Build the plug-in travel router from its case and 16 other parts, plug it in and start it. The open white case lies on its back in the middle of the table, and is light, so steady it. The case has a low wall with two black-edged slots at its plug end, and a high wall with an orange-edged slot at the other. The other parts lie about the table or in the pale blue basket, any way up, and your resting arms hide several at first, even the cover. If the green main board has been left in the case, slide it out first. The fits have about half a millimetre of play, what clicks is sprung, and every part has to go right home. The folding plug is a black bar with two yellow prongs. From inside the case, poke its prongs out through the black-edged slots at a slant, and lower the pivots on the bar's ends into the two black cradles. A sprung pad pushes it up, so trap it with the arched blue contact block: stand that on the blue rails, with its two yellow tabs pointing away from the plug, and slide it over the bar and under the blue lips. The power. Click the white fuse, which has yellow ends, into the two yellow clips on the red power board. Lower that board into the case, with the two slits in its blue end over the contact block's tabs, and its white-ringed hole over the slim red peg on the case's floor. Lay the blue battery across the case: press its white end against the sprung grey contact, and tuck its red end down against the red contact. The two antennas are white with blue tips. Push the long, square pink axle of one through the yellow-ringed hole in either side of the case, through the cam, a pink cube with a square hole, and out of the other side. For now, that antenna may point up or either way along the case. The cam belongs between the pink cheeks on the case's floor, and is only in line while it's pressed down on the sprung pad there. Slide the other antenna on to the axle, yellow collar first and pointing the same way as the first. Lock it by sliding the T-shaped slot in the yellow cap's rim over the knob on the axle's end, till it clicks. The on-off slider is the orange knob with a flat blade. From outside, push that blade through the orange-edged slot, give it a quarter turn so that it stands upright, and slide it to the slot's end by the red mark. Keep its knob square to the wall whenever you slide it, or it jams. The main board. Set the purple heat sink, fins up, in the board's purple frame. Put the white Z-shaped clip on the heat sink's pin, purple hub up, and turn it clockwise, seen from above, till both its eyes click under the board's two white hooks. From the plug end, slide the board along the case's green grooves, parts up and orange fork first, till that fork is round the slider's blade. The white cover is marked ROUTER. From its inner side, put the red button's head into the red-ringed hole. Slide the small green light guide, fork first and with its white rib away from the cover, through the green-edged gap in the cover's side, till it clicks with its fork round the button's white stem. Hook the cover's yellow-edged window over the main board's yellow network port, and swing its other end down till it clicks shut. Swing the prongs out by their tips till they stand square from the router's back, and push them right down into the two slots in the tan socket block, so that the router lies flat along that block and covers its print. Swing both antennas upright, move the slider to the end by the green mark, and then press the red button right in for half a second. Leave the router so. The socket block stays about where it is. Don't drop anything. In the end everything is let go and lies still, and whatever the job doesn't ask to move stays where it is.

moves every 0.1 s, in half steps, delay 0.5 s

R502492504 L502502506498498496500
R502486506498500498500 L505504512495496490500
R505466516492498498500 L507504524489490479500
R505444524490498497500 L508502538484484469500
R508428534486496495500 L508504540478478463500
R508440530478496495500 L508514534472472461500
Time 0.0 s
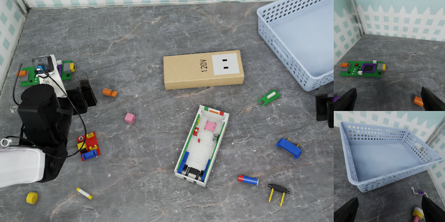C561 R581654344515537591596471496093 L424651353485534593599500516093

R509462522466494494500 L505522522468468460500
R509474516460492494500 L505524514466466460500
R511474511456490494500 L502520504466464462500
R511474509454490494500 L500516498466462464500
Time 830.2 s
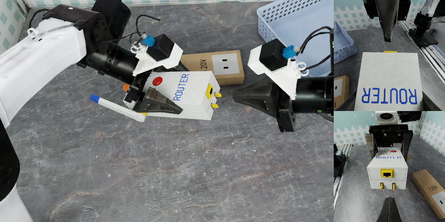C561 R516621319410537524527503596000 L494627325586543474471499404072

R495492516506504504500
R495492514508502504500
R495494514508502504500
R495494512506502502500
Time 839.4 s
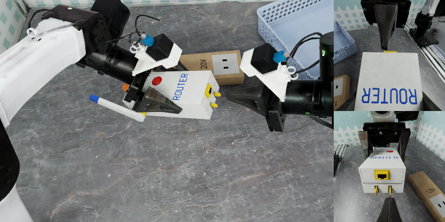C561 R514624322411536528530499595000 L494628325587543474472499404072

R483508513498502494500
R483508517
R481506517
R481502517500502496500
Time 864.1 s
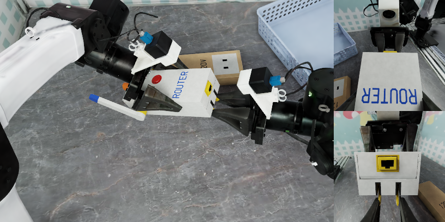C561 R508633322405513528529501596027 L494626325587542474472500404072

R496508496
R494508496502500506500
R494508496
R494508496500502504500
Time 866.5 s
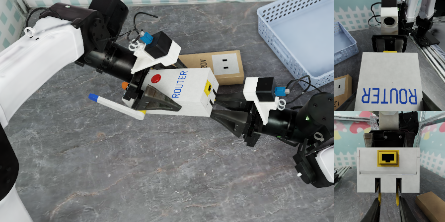C561 R506635323404493528528499596027 L494627326587543475472500404072

R484506499
R486506499
R488506499
R488504499
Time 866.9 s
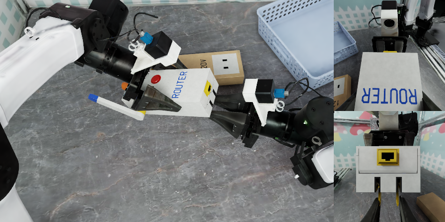C561 R505635323404491528528500596027 L494627326587543475472500404072

R490504499
R490504499
R492504498
R494504498
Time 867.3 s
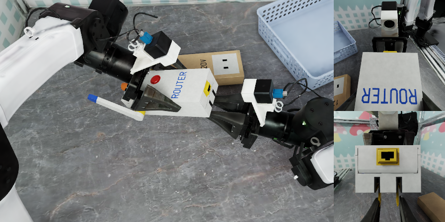C561 R505635323405491529529501596027 L494627326587543475472499404072

R494504498
R496504498
R498504498
hold
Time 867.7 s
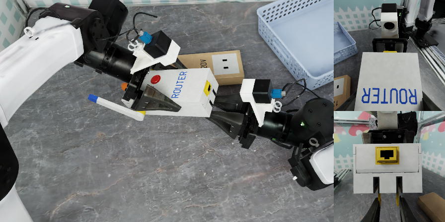C561 R504635323405491529529502596027 L494626326587542474472499404072

hold
hold
hold
hold
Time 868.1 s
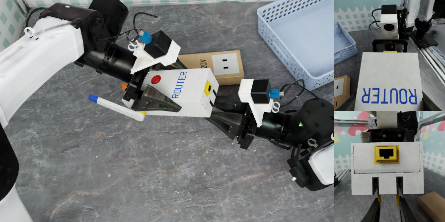C561 R504636323405491530530502595027 L494626325587542474472499404072

hold
R498502498500498498521
R498502498500498498521
R504500502502500498512 L494502502
R515498511 L483504511498494502490
R519498511502506500500 L479506513498492504490
R523496509502506498500 L482506509498494504490
R528498502500504494500 L490506503
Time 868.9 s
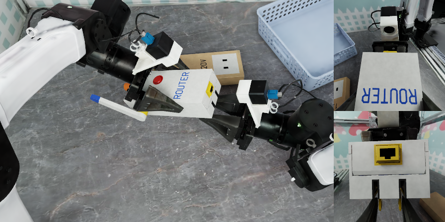C561 R502636322404492528528503596041 L496626324587541473470500405072

R536500492499502490500 L496504498
R541498486499500488500 L498504498
R543500482497500488500 L498504498
R537508484491500490500 L500502508498498504490
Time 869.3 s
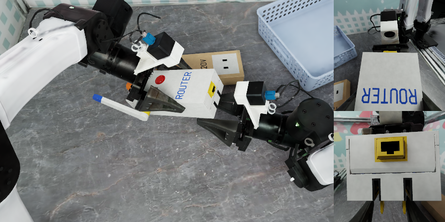C561 R502637322404493528528503596047 L495626325587540473470501404072

R533514484483502491500 L501500518498496506490
R523520489472506498500 L504496544499492512490
R518520491464512502500 L508492570501488516490
R514524499456516506500 L509490590501484520490
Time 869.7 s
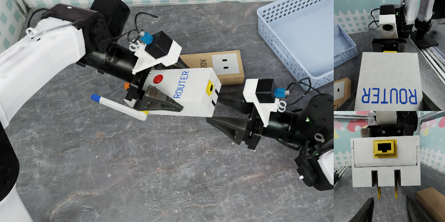C561 R507636322405497530530501595047 L495626325588541474471501404072

R516522505450522511500 L507494594501482522490
R519518513449526513492 L509502590497482524490
R519518515449528515492 L513510585497482526490
R517516517451528517484 L514518583495480526490
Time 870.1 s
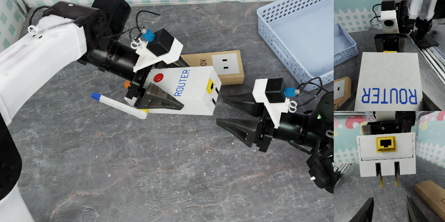C561 R512637321405502531531507595047 L495626328587542474472499404072

R517518519451530519484 L514524583498478528490
R517520521451530519484 L518530579497478526490
R517524523449530519484 L522536579499478526490
R517530527449532519486 L530546569501478526490
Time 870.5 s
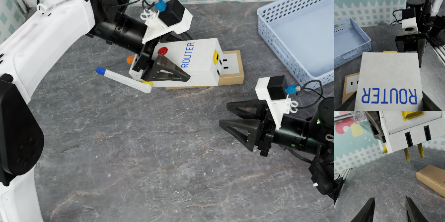C561 R514642321408507538538529588042 L498624342585549481479500402072

R518534529449532521489 L535554560501478524490
R516538535449532521492 L539560552503478524490
R516534539451534521495 L543560556507478522490
R514528545453534523500 L543550562513480517490
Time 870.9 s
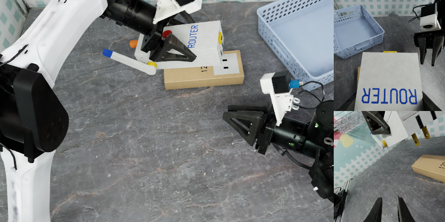C561 R515644324412510547545551574019 L500627355581557488488497401072

R513522549457534524500 L544542566515480513490
R511526553457536524500 L533530558517482509490
R511528553457536526500 L523524549516486507490
R511528555459538526500 L512520537514488505490
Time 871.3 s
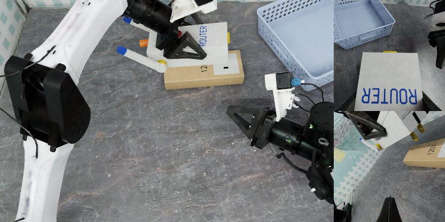C561 R517649328418516555549570552000 L506637362575565492496492400072

R513526557461538526500 L508522534514492503490
R510518542473530519500 L507520528512492503490
R510516538475526519500 L505506526512494503490
R510516534479524517500 L507492528516494501490
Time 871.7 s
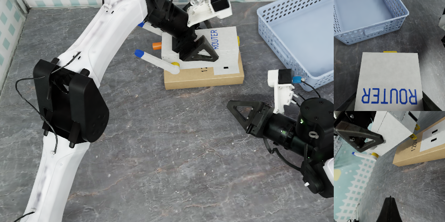C561 R518654335425521563547584528000 L511645367571570496502493400072

R508516536479524517500 L509486526516494499490
R508512530483522513500 L509488526516494501490
R505508524487518513500 L507486524514496501490
R507508522489516511500 L507478524516496501490
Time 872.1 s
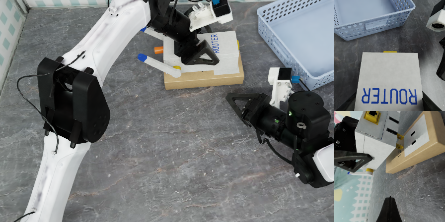C561 R518658342432525569540591506000 L512651368570571497504492400072

R507510522489516511500 L507476524516496499490
R507510524488516509500 L507480522514496501490
R505508524490516509500 L507480520514496499490
R505506518492514508500 L507480518512496499490
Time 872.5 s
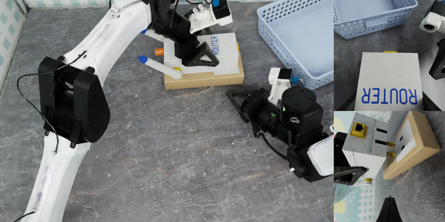C561 R519660346437528572534594494000 L512652368570571497504492400072

R505506512494510506500 L505486512508498500490
R504502508498508504500 L500488506
R504500506500506502500 L500488504
R504498506500506502500 L500492500
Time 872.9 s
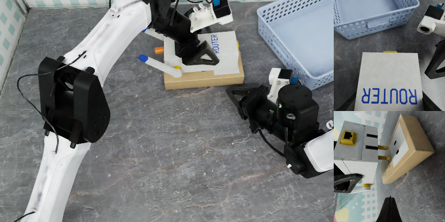C561 R519661349440530574530594486000 L512651370570572500505495400072

R502498506 L500494500
R502498506 L500496498
R500498504 L500496498
R500496502 L500496500
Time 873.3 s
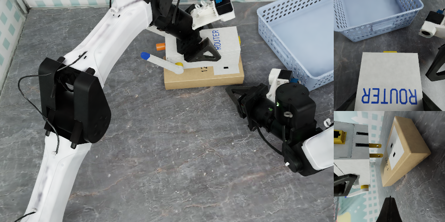C561 R519663350441531575527595482000 L513650371570572503506498400072

R500496502 L500496498
R500494502 L500496500
R500494502 L500496500
R500496502 L500496498
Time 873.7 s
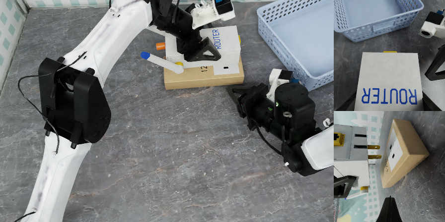C561 R520663350443531576526595481000 L513650371570572503506499400072

R500496500
R500496500
hold
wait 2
L500502498500500502490
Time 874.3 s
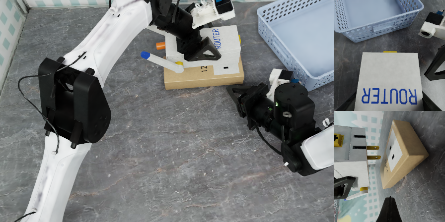C561 R520663350443531576526595481000 L513650372570572504506499400072

L500508498502500504490
L502514498502498506490
L502518496504498508490
L502514500506498508490
L502510504506498504490
L500506508506498502490
L498506508506498500490
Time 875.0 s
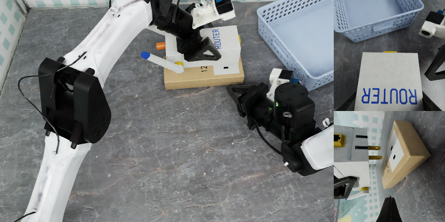C561 R520662351443530576526595482000 L513650371569572503506499400072

L498504508
L498500506
L498494508
L498494506
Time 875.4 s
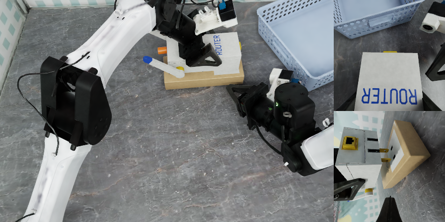C561 R520662351443530576526595482000 L513654370567574503506499400072

L498494506
L498494506
L498496504
L498496502
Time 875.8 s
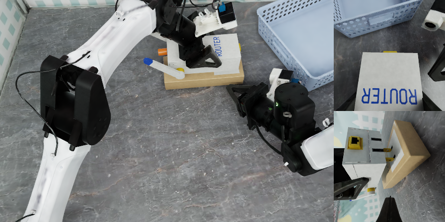C561 R520662351443530576526595482000 L513655370567574504506500400072

hold
hold
hold
hold
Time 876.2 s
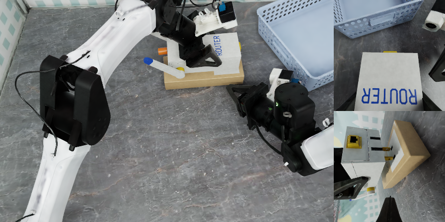C561 R520662351443530576526595482000 L513655371567574505507501400072

hold
hold
hold
hold
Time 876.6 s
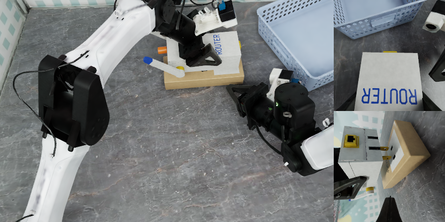C561 R520662350443530576526595482000 L513654371567574506507502400072

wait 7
L496504502
L494504506
L494506506
L494508504
L494508504
L494510506
L494510506
L494510504
L494510504
L494510504
L496510504
L498510502
L502510500
L504508500
L504508498
L504508498
L502510498
L502510498
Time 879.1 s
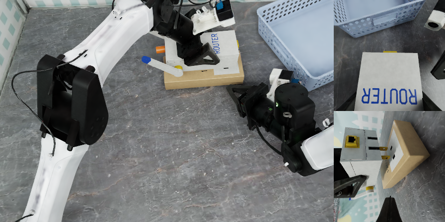C561 R520662350443531576526595482000 L512654372567574507507502400072

L502510498
L502506496
L502502496
hold
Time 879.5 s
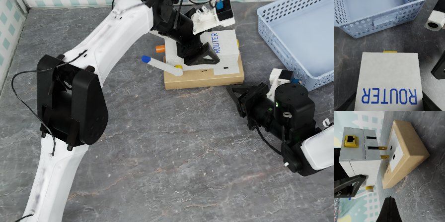C561 R520662350443531576526595482000 L512654372567574507507503400072

hold
hold
hold
hold
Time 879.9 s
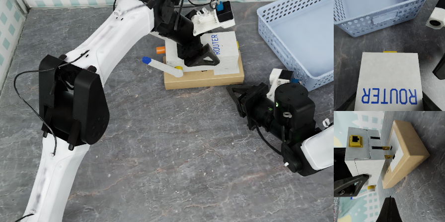C561 R520662350443531576526595482000 L512655372567574506507502400072

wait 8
L504500496
L506500494
L506500494
L504496498
L504496498
L504496498
L504496498
L504496498
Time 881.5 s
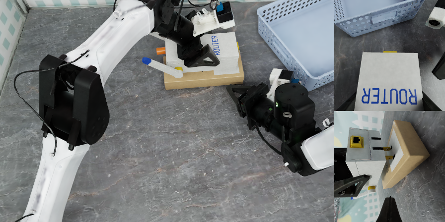C561 R520662350443531576526595482000 L512656372567574505507501400072

L502498498
L502500498
L500502500
L500506500
L498504502
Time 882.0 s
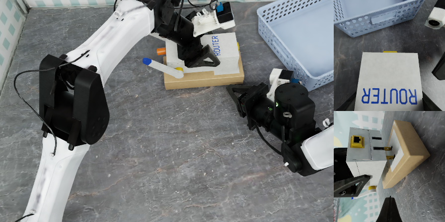C561 R520662350443530576526595482000 L513656372567574505507501400072

L496504502
L498502502
L498500502
L498500502
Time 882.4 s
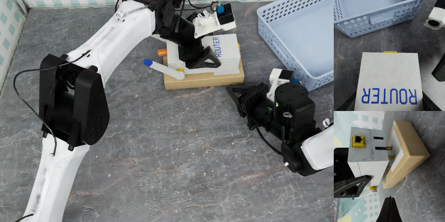C561 R520662350443530576526595482000 L513657371567574505506501400072

L498500502
L498496502
L498494502
L498494502
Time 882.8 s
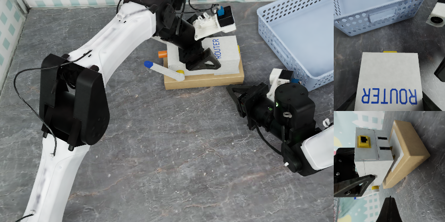C561 R520662350443530576526595482000 L513658371567574505507501400072

L498494502
L498494502
L498494502
L498494502
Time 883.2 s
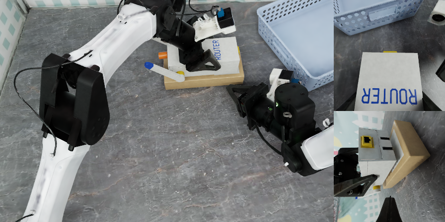C561 R520662350443530576526595482000 L513659371567574505507501400072

L498494502
L498494502
L498494502
L498494502
L498494502
L498494502
L498494502
L498494502
L498494502
L498494502
L498496502
L500498500
L500502500
L500508500
L500514500
L502520500
L500524500498500500490
L500528500
L498530498496500502490
L498534496494498504490
L496534496494498504490
